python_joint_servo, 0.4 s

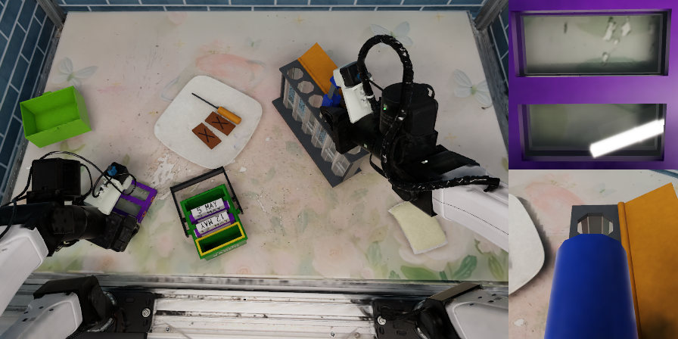R joints 22 81 38 15 -9 -4, 369 -126 151, 74 47 -48, 53 -85 -1, 25. L joints 7 58 21 -39 8 27, 172 306 20, 25 -10 -96, -37 -93 0, 82. Camera 14 -2 709, 38 3 -93, 3 -100 -3
right.servo_j([0.391, 1.417, 0.659, 0.258, -0.152, -0.072])
right.gripper.move(0.025)
left.servo_j([0.128, 1.006, 0.361, -0.676, 0.138, 0.480])
left.gripper.move(0.082)

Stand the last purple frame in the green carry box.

left.servo_j([0.124, 1.029, 0.349, -0.640, 0.135, 0.472])
